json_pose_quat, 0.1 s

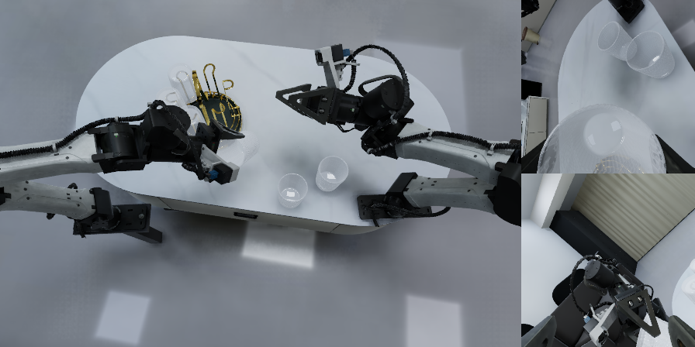R 151 -88 343, 7 96 27, 63 17 -76, 94. L 94 29 220, 16 -82 -55, -64 34 -69, 78. Camera -196 -29 854, 35 0 -94, -4 -100 -2
{"right": {"position": [0.151, -0.088, 0.343], "rotation": [0.744, -0.576, -0.177, -0.287], "gripper": 0.094}, "left": {"position": [0.094, 0.029, 0.220], "rotation": [0.098, 0.339, -0.812, 0.465], "gripper": 0.078}}

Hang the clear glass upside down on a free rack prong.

{"right": {"position": [0.162, -0.084, 0.340], "rotation": [0.764, -0.592, -0.119, -0.225]}, "left": {"position": [0.091, 0.039, 0.288], "rotation": [0.062, 0.283, -0.772, 0.566], "gripper": 0.071}}
